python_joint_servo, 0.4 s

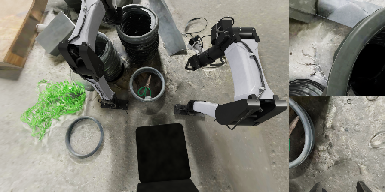R joints 2 76 73 -80 -16 -25, 231 -198 190, 9 29 -95, 50 -84 -21, 47. L joints -5 106 109 -61 -6 -8, 462 241 239, 52 7 -85, 9 -100 -3, 21. Camera -72 14 717, 20 6 -98, 9 -100 -4
right.servo_j([0.042, 1.330, 1.279, -1.396, -0.280, -0.443])
right.gripper.move(0.047)
left.servo_j([-0.083, 1.846, 1.898, -1.068, -0.100, -0.137])
left.gripper.move(0.021)

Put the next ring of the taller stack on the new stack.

right.gripper.move(0.048)
left.servo_j([-0.082, 1.892, 2.119, -1.218, -0.093, -0.149])
left.gripper.move(0.000)
